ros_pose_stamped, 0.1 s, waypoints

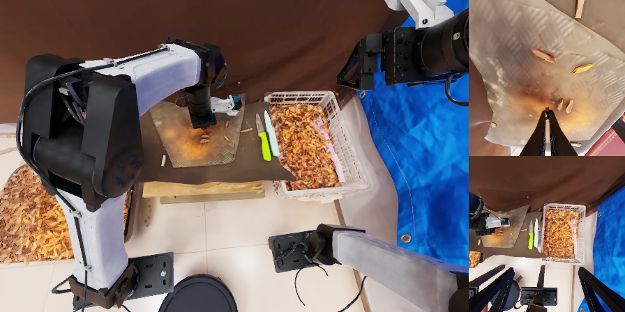R 274 -269 331, 49 2 -87, 3 -100 -1, 95. L 387 22 44, 4 -1 -100, -99 -15 -4, 7. Camera 60 8 549, 39 -12 -91, -14 -99 7
right_pose: {position: {x: 0.2739, y: -0.2689, z: 0.3310}, orientation: {x: -0.967, y: -0.012, z: -0.254, w: 0.008}}
right_gripper: {position: 0.0946}
left_pose: {position: {x: 0.3873, y: 0.0217, z: 0.0444}, orientation: {x: -0.757, y: 0.653, z: -0.020, w: 0.008}}
left_gripper: {position: 0.0073}

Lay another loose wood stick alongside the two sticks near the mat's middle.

right_pose: {position: {x: 0.2739, y: -0.2688, z: 0.3310}, orientation: {x: -0.967, y: -0.012, z: -0.255, w: 0.008}}
left_pose: {position: {x: 0.3816, y: 0.0249, z: 0.0198}, orientation: {x: -0.758, y: 0.652, z: 0.008, w: -0.001}}
left_gripper: {position: 0.0010}
